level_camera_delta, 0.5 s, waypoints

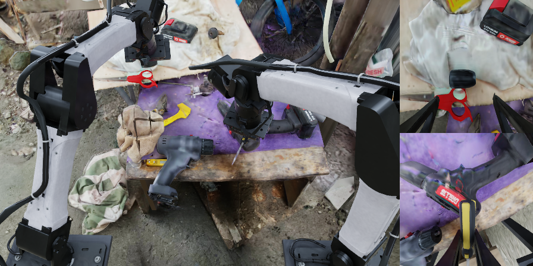R 121 608 410, 14 97 19, 89 -4 -46, 19. L -155 596 689, -7 83 55, 99 1 11, 83. Camera 703, 0 83 56, 100 0 0

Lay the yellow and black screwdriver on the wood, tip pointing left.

R565507453506597500488 L496507509501498501500
